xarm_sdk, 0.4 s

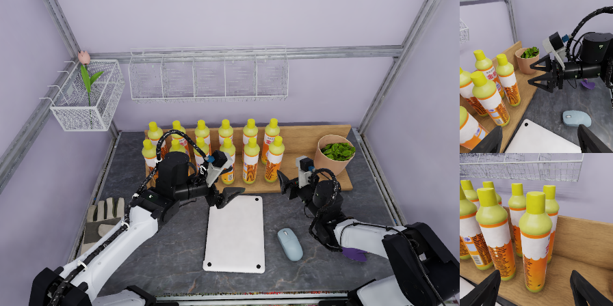R 391 -144 190, 92 38 -11, 38 -93 0, 74. L 291 39 284, 38 -88 -29, -92 -40 1, 77. Camera -118 55 898, 64 -1 -77, -1 -100 0
right.set_servo_cartesian([391.2, -144.4, 189.6, 178.2, -83.9, 24.0])
right.set_gripper_position(673)
left.set_servo_cartesian([290.6, 38.9, 284.2, 178.7, -73.0, -65.0])
left.set_gripper_position(702)

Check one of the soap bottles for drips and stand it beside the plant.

right.set_servo_cartesian([468.6, -111.0, 188.5, 178.2, -82.8, 24.0])
right.set_gripper_position(665)
left.set_gripper_position(696)
